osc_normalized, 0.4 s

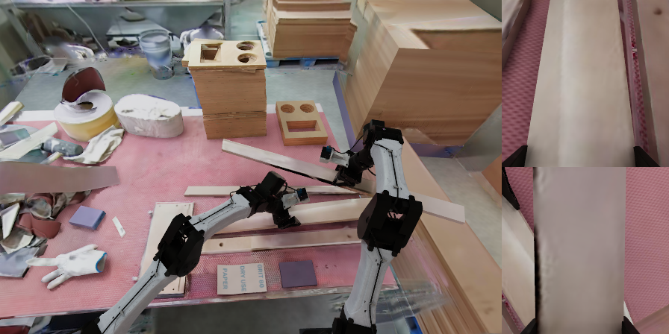R 466 -376 160, 23 31 -92, 92 -38 10, 56. L 393 -236 37, 7 -75 -66, -100 -10 0, 77. Camera -83 -40 858, 65 -4 -76, -3 -100 3

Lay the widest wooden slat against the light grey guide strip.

[0.001, 0.001, 0.000, 0.001, 0.000, -0.011, 0.69, -0.027, 0.082, -0.276, 0.134, 0.086, 0.053, 0.24]
